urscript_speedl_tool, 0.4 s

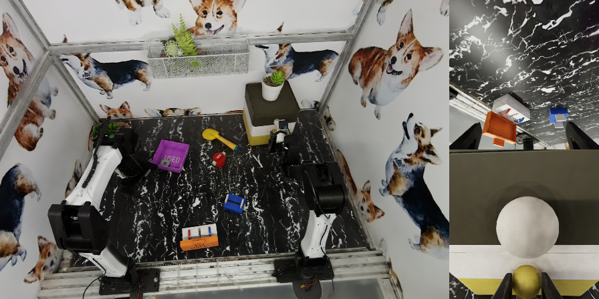R 215 843 656, -15 26 95, 99 1 16, 29. L -282 788 372, 25 96 -11, 44 -1 90, 86. Camera 954, -1 83 56, 100 1 0

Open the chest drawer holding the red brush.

speedl(in_tool([-0.027, 0.000, -0.102, 0.01, -0.13, -0.02]), a=5) # right
rq_move(205) # right
speedl(in_tool([0.000, 0.000, 0.000, 0.00, 0.00, 0.00]), a=5) # left
rq_move(18) # left
